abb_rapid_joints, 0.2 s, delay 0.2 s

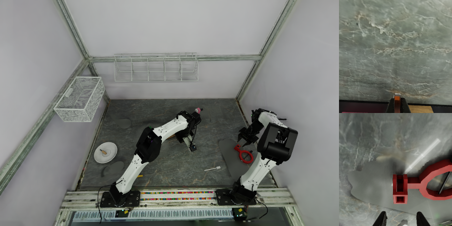R joints -25 112 84 -74 -8 28, 289 -417 73, -15 21 -97, -81 -58 0, 35. L joints -49 138 125 -76 -2 105, 315 -44 67, 2 0 -100, -45 89 -1, 8. Camera -114 58 871, 64 -2 -77, -2 -100 1
T_ROB_R: MoveAbsJ [-24.6,112.1,83.6,-74.4,-7.6,28.4], vmax, fine, tool0;
T_ROB_R: g_MoveTo 35.2;
T_ROB_L: MoveAbsJ [-48.8,137.7,125.2,-76.2,-1.9,104.8], vmax, fine, tool0;
T_ROB_L: g_MoveTo 7.6;

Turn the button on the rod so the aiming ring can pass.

T_ROB_R: g_MoveTo 34.9;
T_ROB_L: MoveAbsJ [-48.7,136.7,123.4,-75.4,-1.9,108.6], vmax, fine, tool0;
T_ROB_L: g_MoveTo 0.9;
